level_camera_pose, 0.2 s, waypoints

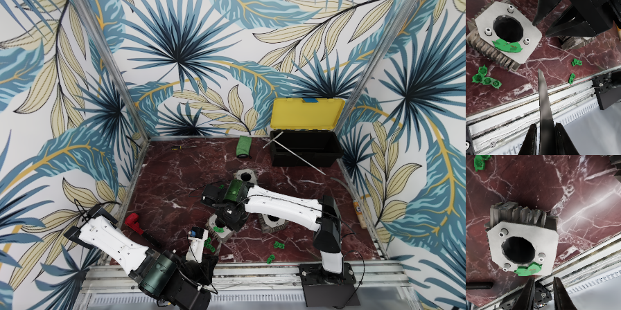R -4 726 254, -8 100 4, 78 8 -62, 19. L -56 697 128, 51 73 46, 86 -46 -22, 17. Camera 880, 1 78 62, 100 -1 0
R499682314492600504578508438019 L486674282551573546586454478017

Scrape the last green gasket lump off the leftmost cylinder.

R498675317485599506581516444020 L491675286535576554593465488000
